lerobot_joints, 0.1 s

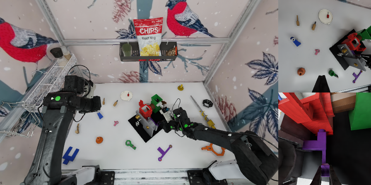R joints 28 85 36 5 -20 6, 297 -78 64, 42 63 -66, 59 -74 -33, 14. L joints 0 75 94 -78 13 -8, 288 271 300, 49 -22 -84, 0 -97 25, 0. Camera -51 62 798, 65 0 -76, -1 -100 -1
{"right_j1.pos": 28.4, "right_j2.pos": 85.4, "right_j3.pos": 35.8, "right_j4.pos": 5.2, "right_j5.pos": -19.6, "right_j6.pos": 5.8, "right_grip.pos": 15, "left_j1.pos": -0.1, "left_j2.pos": 74.7, "left_j3.pos": 93.5, "left_j4.pos": -77.8, "left_j5.pos": 12.7, "left_j6.pos": -7.6, "left_grip.pos": 0}

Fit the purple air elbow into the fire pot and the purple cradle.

{"right_j1.pos": 29.6, "right_j2.pos": 85.4, "right_j3.pos": 36.5, "right_j4.pos": 4.2, "right_j5.pos": -17.2, "right_j6.pos": 5.7, "right_grip.pos": 0, "left_j1.pos": -0.1, "left_j2.pos": 74.7, "left_j3.pos": 93.5, "left_j4.pos": -77.8, "left_j5.pos": 12.7, "left_j6.pos": -7.6, "left_grip.pos": 0}
